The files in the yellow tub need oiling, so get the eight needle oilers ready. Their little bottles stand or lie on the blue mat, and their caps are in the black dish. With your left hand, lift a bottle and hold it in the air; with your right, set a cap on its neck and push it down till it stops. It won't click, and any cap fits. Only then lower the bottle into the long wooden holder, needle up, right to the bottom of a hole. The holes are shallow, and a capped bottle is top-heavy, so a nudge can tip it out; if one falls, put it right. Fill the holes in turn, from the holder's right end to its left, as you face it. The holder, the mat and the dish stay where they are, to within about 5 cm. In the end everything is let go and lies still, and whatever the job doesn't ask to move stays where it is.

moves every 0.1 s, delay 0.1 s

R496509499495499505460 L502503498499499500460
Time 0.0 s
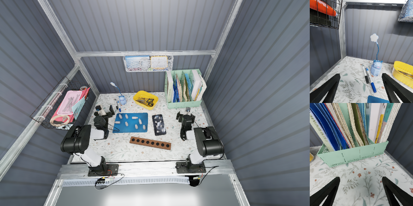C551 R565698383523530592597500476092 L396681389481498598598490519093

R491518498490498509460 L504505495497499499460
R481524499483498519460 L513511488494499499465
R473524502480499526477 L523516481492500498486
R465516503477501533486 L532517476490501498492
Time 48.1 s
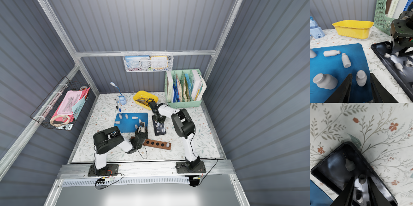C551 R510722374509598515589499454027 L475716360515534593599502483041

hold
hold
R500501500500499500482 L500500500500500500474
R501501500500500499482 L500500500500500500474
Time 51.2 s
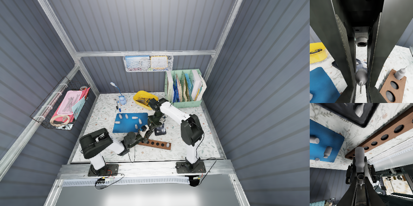C551 R489688339458584466559496419015 L494697343579516559560499420020

R497491498 L503490501
R498496499 L501497500
hold
hold
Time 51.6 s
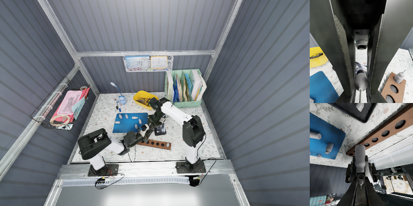C551 R488685338455583466558499419015 L495694343580513559559501419020

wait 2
R503502503502500497500
R507505505504500495500
R510508508506500492500
R514510511508500490500
R515510511508500489500
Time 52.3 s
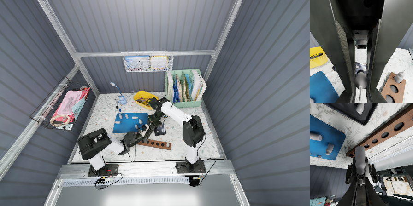C551 R489686339458585468558498419015 L495694343580513558559501419020

R515509511508500490500
R512507510507500491500
R512507509506500492500
R512506509503500497500
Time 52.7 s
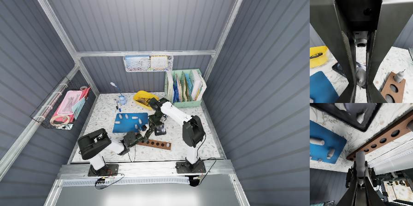C551 R490688340462588471559499419015 L495694343580513558559501419020

R511505509499500501500
R510505508493500509500
R509506508488500516500
R508509507484500521500 L499502500
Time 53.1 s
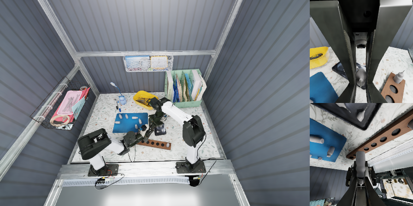C551 R491686340457584468559499419015 L495693343581512558559501419020

R506512506482499523500 L499505500
R504513504482499523500 L499505499
R502513503483498523500 L499504499
R501512501487499520500 L499502499
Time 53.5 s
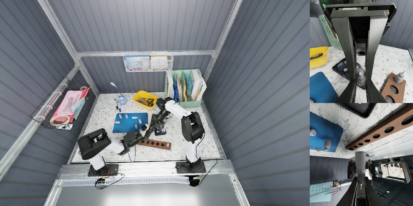C551 R491687341438563454558498419015 L495694343580513559559501419020

R501511500489499517500
R501510499492499512500 L501498499
R502509500493499509500 L501497500
R502508499495499506500 L501496500
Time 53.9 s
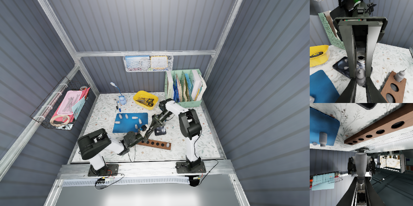C551 R491688341430549448559500420015 L494695343580514559559501420020

R502507499496500503500 L502496500
R502507499496500502500 L502496500
R502507499496501501500 L502496500
R502507499496501501500 L502496500
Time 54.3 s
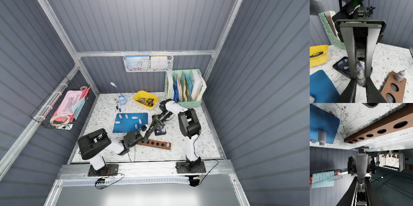C551 R491688341428546447560502420015 L494695343580514559559501420020

R502508499496500500500 L501497500
R501507499497500499500 L501498500
R501505499 L501498500
R501504499 L501497500
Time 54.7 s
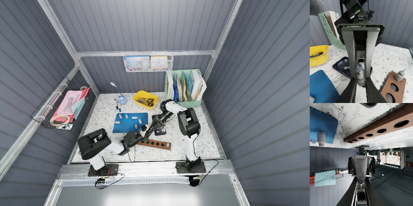C551 R491689341427542446559500419015 L494695343580514559559501419020

R501504500 L501497500
R501504500 L501497500
R502504500 L501497500
R502504500 L501497500
R501504500 L501497500
R501503500 L501497500
R501503500 L501497500
R501503500 L501497500
R501503500 L501497500
R501503500 L501497501
R501502500 L501497501
R501502500 L501497501
R501502500 L501497501
R501502500 L501497501
L501497501
L500496501
L500496501
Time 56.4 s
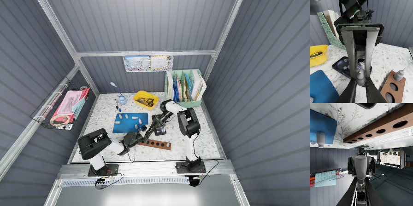C551 R491689341427542446559499419015 L495695343580515558559501419020

R500501501501500500514 L500496501
R500501501501500500513 L500496501
R500500500500500500509 L500496502
L499496503
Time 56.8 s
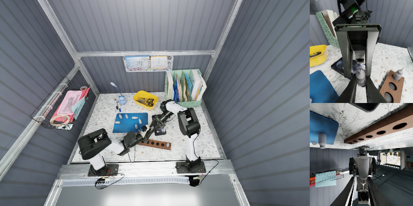C551 R491690341427543447558499419027 L495695342581515557558501418020

L499496503
L499496503
R505498499501497499500 L499496503
R511496499502495498500 L500496502
R520499504510489493500 L498502503497496500500
R526501507518483490500 L496508505494493502500
R526506510526479486500 L494515504488487505500
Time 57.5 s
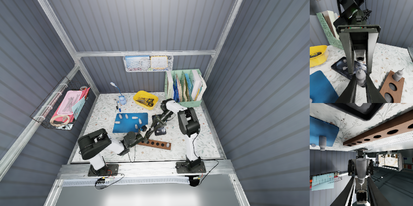C551 R495692343433550446563500422027 L495695343580513558558500419020

R525508509529476484500 L491526501482482508500
R520505511529476484500 L491539492477479513500
R514500515532476485500 L491555487474478518500
R508494522535477486500 L494561483475478521500
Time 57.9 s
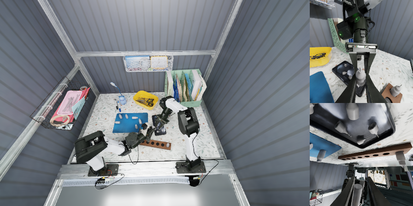C551 R503699347459576450580504440027 L498687342574510567568490427020

R506490527537478487500 L496560482477477522500
R501487533540480489500 L498556480482477521500
R497486538543481490500 L498555480485477522500
R493490540544483491500 L495561481489476523500
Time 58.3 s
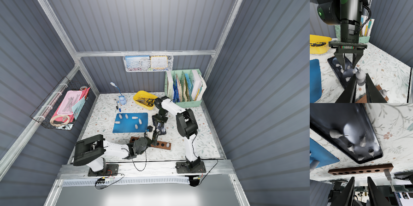C551 R506704354486595472592503462027 L507688335563520575578479440020

R492496538543484490500 L491563481493475525500
R490498535541486491500 L489561482497476524500
R487497533540488493500 L487557483501477523500
R486495524533490497500 L486556486502481522500
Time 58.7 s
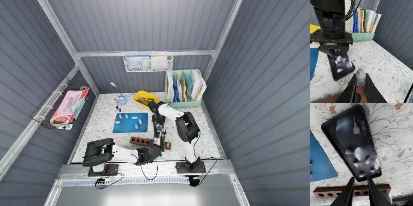C551 R506710361504600507598497479027 L515693328549526584587477456020

R485493516527491500500 L485555488503486522500
R487491507516493503500 L482552492501492523500
R488490500507495506500 L480549496500496523500
R488485501504497507500 L478542499500497522500
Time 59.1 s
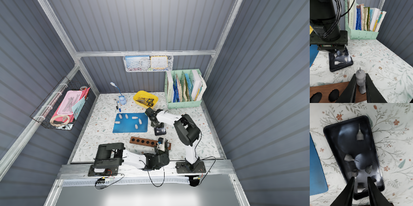C551 R506716362512596527599491486027 L519699323540525588591479465020

R488482501503497508500 L478539500500498522500
R489481501502497507500 L478537500500498522500
R489481500502497507500 L478536500500498522500
R490481500502497507500 L478537500500498522500
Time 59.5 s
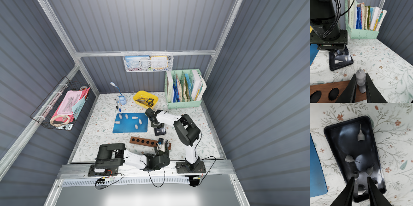C551 R506717362512595528599492486027 L519700323539525588591479465020

R490481500502497507500 L477537501500498522500
R490483499501497507500 L478535500500499521500
R491489498500498505500 L481532499499500520500
R493496498499499503500 L483526499499500517500
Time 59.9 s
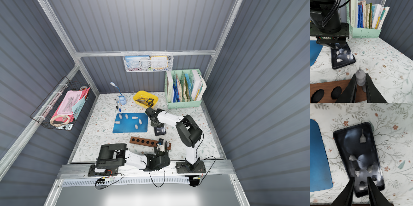C551 R505712363508595531599496487027 L518704323536527589593484467020

R496500499 L486517499499500513500
R498500500 L489512500500500510500
L492508500500500507500
L495504500500500505500
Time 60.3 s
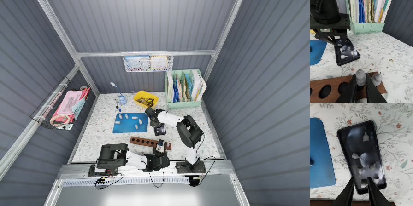C551 R504712362505595530599498489027 L514709323533531589594494467020

L498501500
hold
L501498500
L502497500
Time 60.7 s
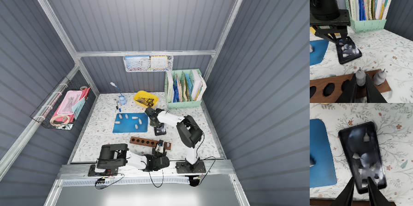C551 R503711362505595530599498489027 L513710323532533589594498467020

L502496500
L502497500
L502496500
L502497500
L502497500
L502497500
L502497500
L502497500
L502498498
L503499496500501500500
L502500496
L501500497
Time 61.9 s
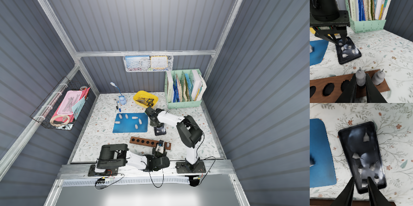C551 R503711362505595530599498489027 L514710323533532589594497467020

hold
hold
hold
hold
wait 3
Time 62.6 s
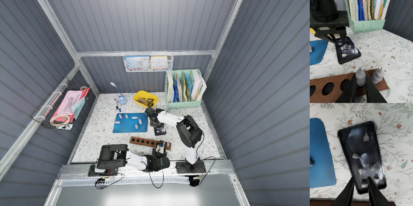C551 R503712362505595530599498489027 L514710322533533589594498466020

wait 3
L501500501
L502501501
L502502501
L502503501
L501506501500500501500
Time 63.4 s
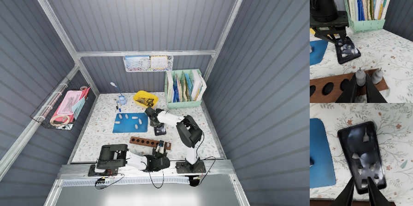C551 R504712362505595530599498489027 L514710322533533589594498466020

L500509501500500502500
L500511501
L500514500500500504500
L500515500500500504500
L500514501500500504500
L499513500500500503500
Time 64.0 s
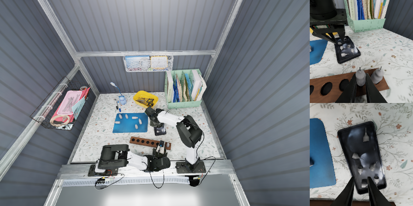C551 R504712362505595530599498489027 L514711322532533589594499466020

L498512500500500503500
L498511501
L499510500
L499510501
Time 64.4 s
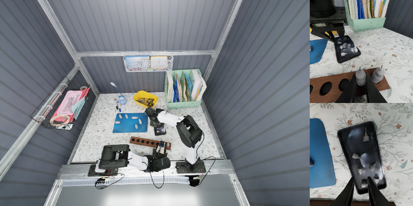C551 R504712362505595530599498489027 L514712322532533589594500466020

L499509501
L499509501
L499507500
L500504500
hold
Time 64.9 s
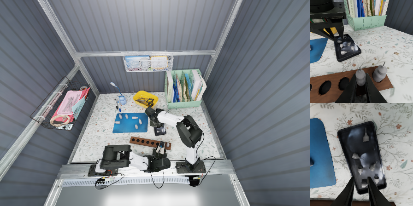C551 R504712362505595530599498489027 L514714322531534589594502466020

hold
hold
L500500500500500500515
L500500500500500500515
L500500500500500500510
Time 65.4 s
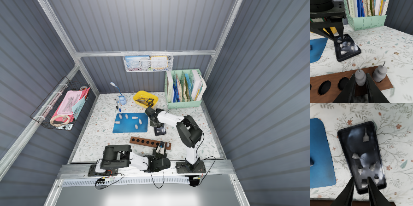C551 R504712362505595530599498489027 L514714322531534589594502466029

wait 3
L498496495500501500500
L496493489500503500500
L488482471499509499508
L480472457499515498508
